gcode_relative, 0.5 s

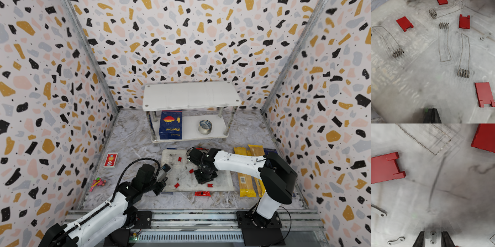R 175 -50 51, -1 5 -100, 34 -94 -5, 18. L 179 147 59, 47 -55 -69, -76 -65 1, 0. Camera -127 57 864, 65 -2 -76, -1 -100 1

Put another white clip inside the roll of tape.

T1 G91 G1 X7.6 Y9.7 Z28.7 A5.3 B-4.2 C-0.3 S0.8
T2 G91 G1 X0.2 Y0.5 Z0.3
